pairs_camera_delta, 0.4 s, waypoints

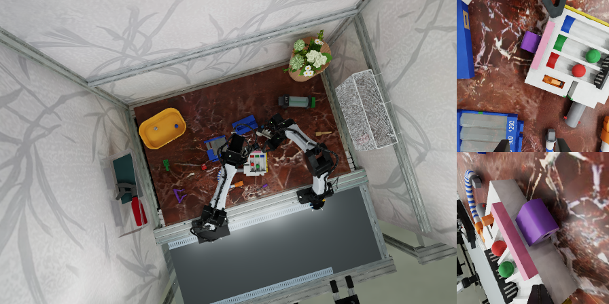R 200 -8 1341, -56 57 60, 46 -39 80, 0. L 64 12 1231, 27 -4 96, 41 91 -8, 35. Camera 1378, 0 -5 -100

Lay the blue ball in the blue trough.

R: position x=+0 y=-2 z=+2 rotation rx=+0.9 ry=+0.4 rz=-0.4 | L: position x=-140 y=-55 z=-48 rotation rx=-0.3 ry=+1.2 rz=-30.9 grip=+1
